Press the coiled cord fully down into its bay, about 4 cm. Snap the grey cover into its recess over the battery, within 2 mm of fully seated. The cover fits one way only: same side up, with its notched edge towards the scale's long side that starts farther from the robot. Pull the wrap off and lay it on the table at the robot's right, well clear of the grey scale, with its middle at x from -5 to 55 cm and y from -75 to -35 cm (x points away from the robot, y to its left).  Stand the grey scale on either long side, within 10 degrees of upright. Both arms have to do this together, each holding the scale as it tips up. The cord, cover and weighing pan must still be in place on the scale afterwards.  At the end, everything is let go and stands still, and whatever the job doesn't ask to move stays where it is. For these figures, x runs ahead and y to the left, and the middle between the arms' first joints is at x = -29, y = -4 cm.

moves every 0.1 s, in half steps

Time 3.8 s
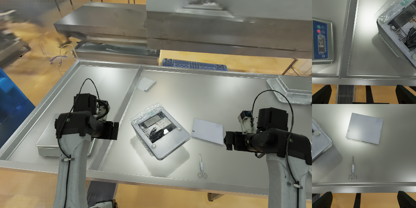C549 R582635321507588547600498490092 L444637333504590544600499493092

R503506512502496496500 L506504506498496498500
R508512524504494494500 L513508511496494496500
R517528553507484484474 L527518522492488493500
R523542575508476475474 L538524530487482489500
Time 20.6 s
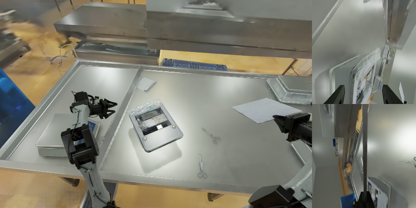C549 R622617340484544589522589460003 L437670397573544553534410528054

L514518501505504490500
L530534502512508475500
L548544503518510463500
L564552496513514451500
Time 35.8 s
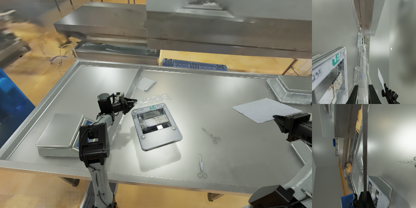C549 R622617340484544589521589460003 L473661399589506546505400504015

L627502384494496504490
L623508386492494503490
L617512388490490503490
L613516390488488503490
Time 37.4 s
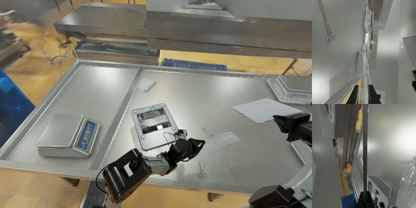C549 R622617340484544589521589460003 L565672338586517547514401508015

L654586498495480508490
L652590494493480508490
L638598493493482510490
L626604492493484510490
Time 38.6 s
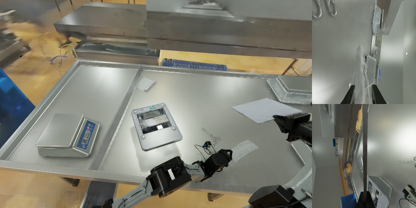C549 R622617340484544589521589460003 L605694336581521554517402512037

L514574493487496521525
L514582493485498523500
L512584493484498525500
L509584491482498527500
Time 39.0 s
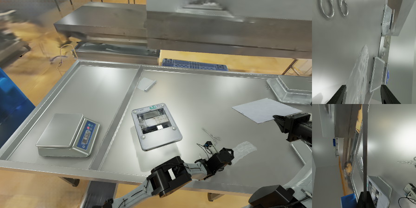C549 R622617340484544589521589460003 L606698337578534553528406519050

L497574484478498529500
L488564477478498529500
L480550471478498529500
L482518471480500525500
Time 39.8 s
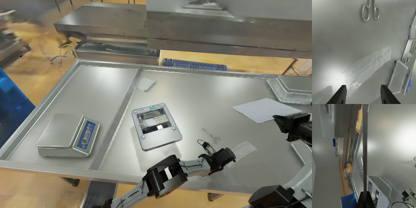C549 R622617340484544589521589460003 L597699332565561545550421535050

L488482469
L492516470495500508500
L492536474495500510500
L494536476497502510500
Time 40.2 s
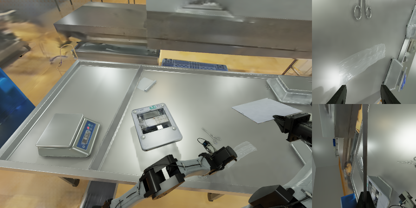C549 R622617340484544589521589460003 L597695331566561545549421535050

L497532478497502508500
L497532478497502508500
L497530482496500506500
L497524490
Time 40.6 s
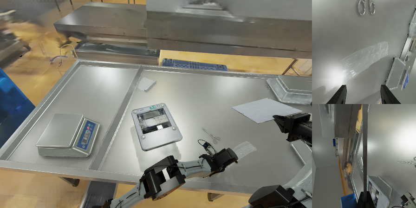C549 R622617340484544589521589460003 L597696329565562543551422535050

L498520496
L496516502
L496516502
L496516502
L496514502
L498514502
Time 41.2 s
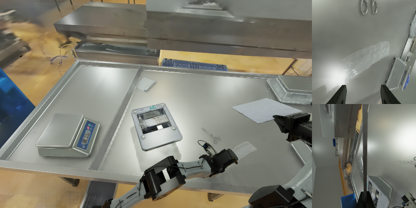C549 R622617340484544589521589460003 L596697328565563543551422536050

L498512502
L498512502
L500510502
L500506500
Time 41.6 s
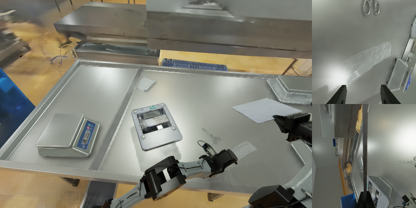C549 R622617340484544589521589460003 L596698328564563544552423537050

hold
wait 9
L492484507506506502500
L485470511510510501500
R492502505500498500498 L457434523522522503490
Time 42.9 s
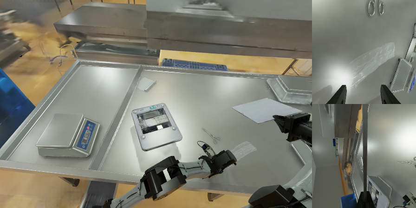C549 R622617340484544589521589460003 L594701328562565543556424534047

R485504511498496500498 L440388534532532502490
R465512520496492500498 L419328545548544497495
R448518529494488498498 L407292552562552494500
R422528541490482499498 L390300541574558499500
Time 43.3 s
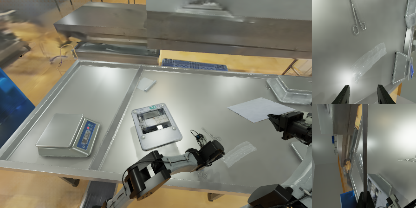C549 R617619344479545587523588459003 L579683335568558544561421509041

R409528544490482497498 L384328530581562507500
R397528543490480495498 L375364526593564520500
R388528535488480495498 L372386530606564527500
R386524527490480493498 L368402533620562534500
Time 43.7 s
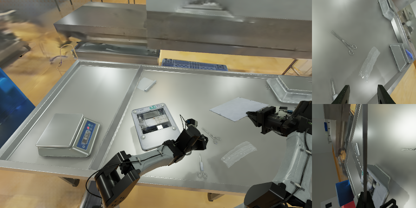C549 R600626352467551579529585457003 L558665342576545547564434460041

R385522523492482493498 L368412533631560542500
R385522515489482491498 L371422520637556549500
R384524511489482491498 L372428510640552553500
R386526503491482491498 L377434496642548557500
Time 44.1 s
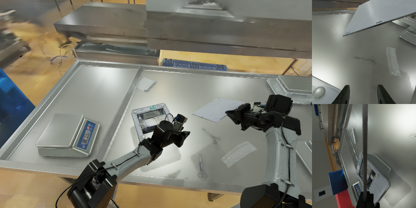C549 R580631357458557570538582457003 L535656349578532554560488421041

R388528499491482489498 L381438488642542559500
R389526491491484489498 L396446479634536559500
R391524489493484488498 L408454474626532558500
R409518486495488488498 L436462472599526546500
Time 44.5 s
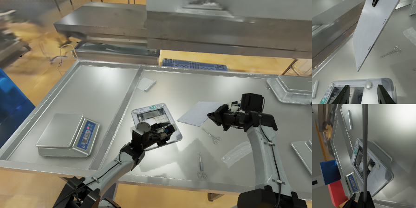C549 R560637357451563561547577458003 L517651349578519559543552426041

R427514485495490490498 L456470475576522535500
R453508487497496492498 L480474477549518521500
R467502488499498492498 L489476483531512510500
R483496489502500494498 L495474484520510503500
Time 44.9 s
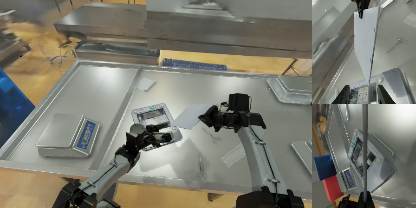C549 R551640356449566556552575459003 L514651347580517557530571437041

R491492491504502496498 L493474486516506499500
R495490490504502496498 L493474488512506499500
R495490490 L493476488510504497500
R495490492 L495478492508504497500
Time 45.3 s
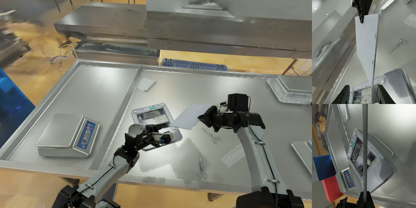C549 R551641356450566556552574459003 L513648346581514557529574440041

R495490490 L498488494
R495490492 L498496498
R498494496
hold
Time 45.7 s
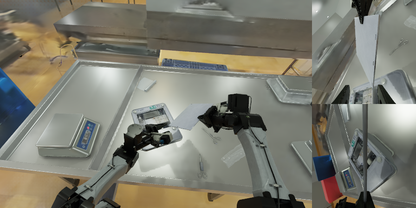C549 R551639355451566557553574460003 L513647346582513556529575440041

hold
hold
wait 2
L508506501504496496500
L518508501506492494500
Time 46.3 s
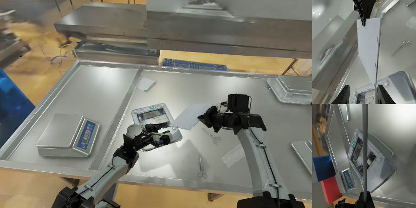C549 R551639355451566557553574459003 L513646346582509557531577444041

L536528506507482486500
L555544508507474480500
L557562520499470480500
L550564535493466484500
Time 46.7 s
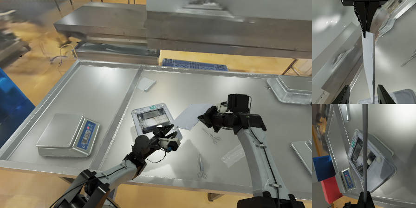C549 R551639355451566557553574459003 L523647345578491562543578456041

L539544546491470489500
L533530548492476493500
L527508542496482494500
L526486534499488492500
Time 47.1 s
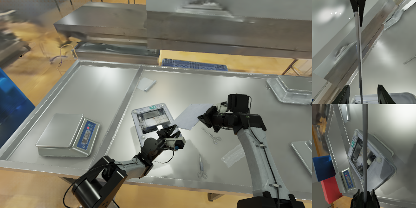C549 R551639355451566557553574459003 L527654350572492569549577458041

L520484523499492492500
L517488515500496494500
L517490511
L517492509
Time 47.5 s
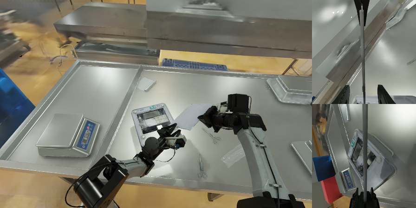C549 R551639355451566557553574459003 L527653351570491571550576459041

L517492509500498496460
L517492509500498496460
L512494507500498496485
L510496503
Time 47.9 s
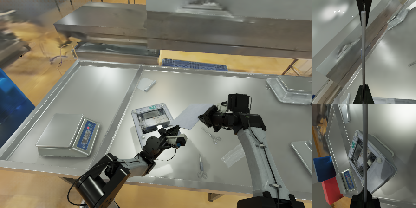C549 R551639355452566558553575459003 L528653352569490571552575459003

L510496501
R496502498 L506494502
R496502496 L504494500
R494502496 L504494500
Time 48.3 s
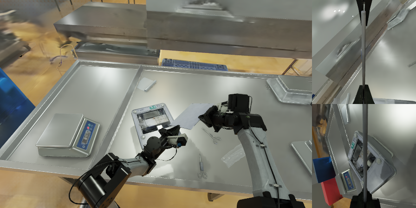C549 R552639355453566558553574459003 L529653352569490572553575459004

R494502496 L504494500
R494502496 L504494500
R494502496 L502494500
R494502496 L502494500
R494500496 L502494500
R494500496 L502494500
R494500498 L502494500
R494502496 L500494500
R494500496 L500494500
R494500496 L500494500
R494502496 L500494500
R494502496500498502527 L500494500
R494502496500498502527 L500494500
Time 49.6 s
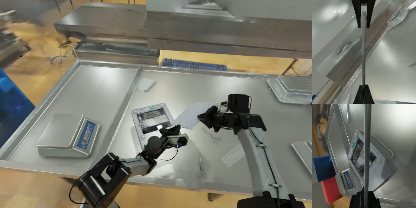C549 R550639355451566557553575460021 L530652353569489571552576460004

R498500498500500500517
R514496503500506498500 L490512499
R516496505500508498500 L490512499
R516496505502508498500 L490514499
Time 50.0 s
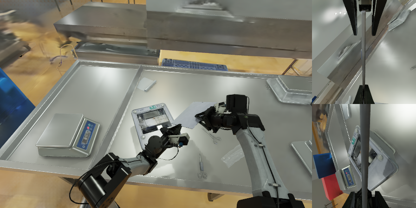C549 R549640354449565556553575461029 L530651353569489571552576461004

R516490501502506498500 L490514499
R518486497502506498500 L492512499
R527468486502506498500 L492510499
R533452478502504498500 L494504500
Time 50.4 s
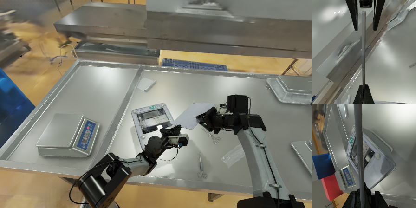C549 R551640352450568554552573457029 L530652352569490571552576460004

R535436480510500493500 L488496505494502496497
R529432484515496491500 L483488509492500495497
R518454497521490483471 L463474512475500486497
R508472507523486476471 L446452509462500476497
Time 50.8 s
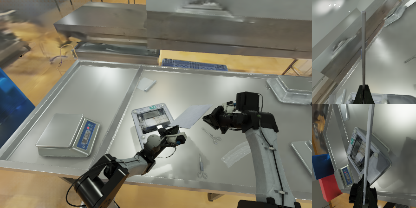C549 R554633349452568555557572460005 L526655354569499573552571452004

R499494522524482468491 L424428507443498460497
R496504532525480460500 L414414506430498446497
R486516537525478456500 L413406512420496435497
R486530537523478454500 L417398517417496427497
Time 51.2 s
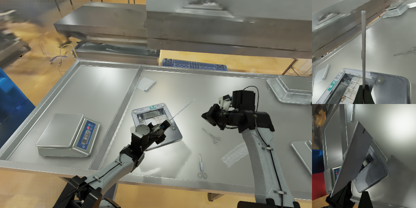C549 R552632353457567561572566478000 L509652356564520574567533433004

R486542537519480453500 L423408519413498425497
R488546535517480453500 L429422519411500426497
R486544535517480453500 L433442522411502428497
R486546535515482453500 L440454526411504428497
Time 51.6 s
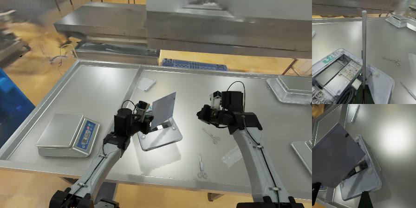C549 R548636358464568564586550495000 L493646362566534567575474439004

R484548535515482453500 L444482532407506430497
R482550535515482453500 L446502534405506432497
R476558538511486457500 L448514537406506434497
R468562538510488461500 L449520541410506434497
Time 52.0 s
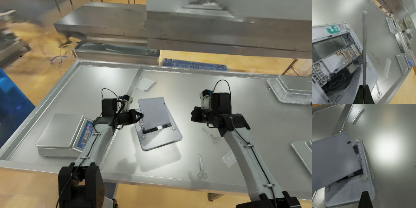C549 R543639363470566569594532510000 L480653368575546547561425475004

R453574541504492470500 L457522541422506437497
R443584542499496478500 L463522541434506442497
R433592544495502484500 L478506529455506455497
R431596545493506488500 L488492525474506464497
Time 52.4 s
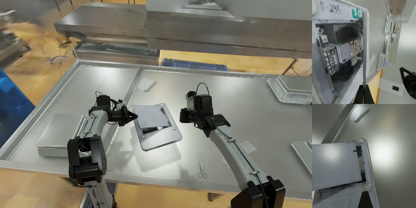C549 R531648369473566570596521518000 L472663374585543531541410513004

R436590540492508493500 L497474514492506474497
R444584536492510497500 L501468510501506482497
R462566529494510498500 L502470504503504488497
R473552522494510498500 L502474506505504490497
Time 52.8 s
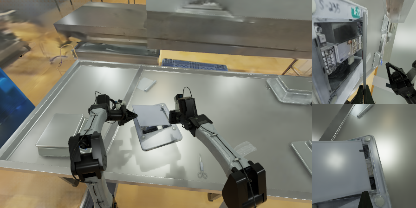C549 R521657374474567569597519518000 L472662375587540529537408516004

R489540513494510498500 L500478504503504490497
R495530512496508500500 L500478504505504490497
R499522510496508500500 L500482504503502492497
R499524508496506500500 L500490502504502494497
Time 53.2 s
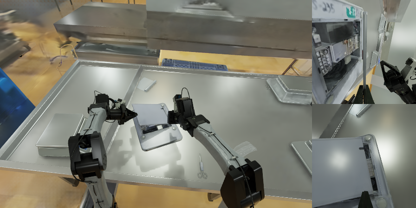C549 R521659374475568569597519516000 L472660375589536529533407514004

R499524508496506500500 L500496502
R499524508496506500500
R498522506496504498500
R498516502
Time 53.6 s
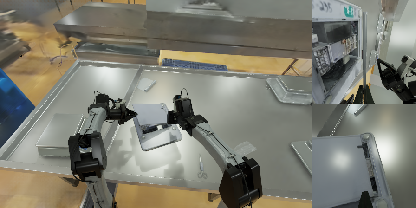C549 R521661375477569569597519514000 L472660375589535528532406514004

R498506502
hold
hold
hold
L502506500502500498497
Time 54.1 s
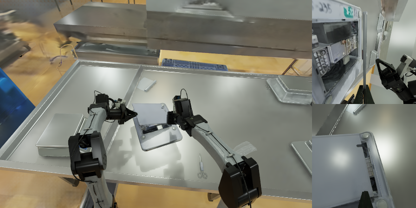C549 R520662375477569568597519514000 L472659376589534529532406512004

L502512500
L506526494499502490497
L507540488495502484497
L509552483491504479497
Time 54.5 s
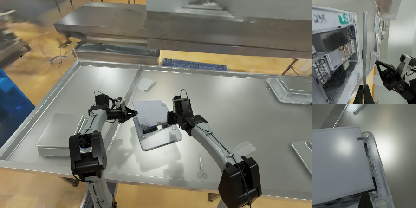C549 R520662375477569568597519514000 L472661378591529531530405503004

L511554479488504477497
L511554479488504477497
L511552477486504475497
L511552477484504475497
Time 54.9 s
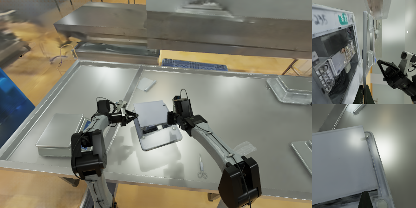C549 R520662375477569568597519514000 L473666378593519530521402495004

L510554475480504475497
L510552473476504477497
L510552473473504480497
L507548478473502484497
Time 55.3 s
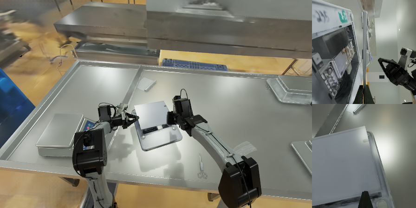C549 R520662375477569568597519514000 L474671378595510529513401491004

L507548480471500486497
L505546480473500490497
L505548482471500490497
L503546484478500493497
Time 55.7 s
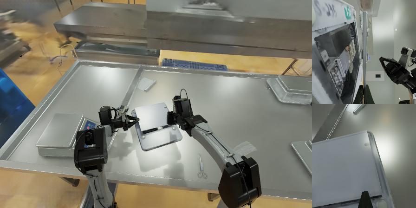C549 R520662375477569568597519514000 L474675377596507527509401494004

L503546484480498493497
L503542484484498495497
L503540484480498493497
L503534486478498495497
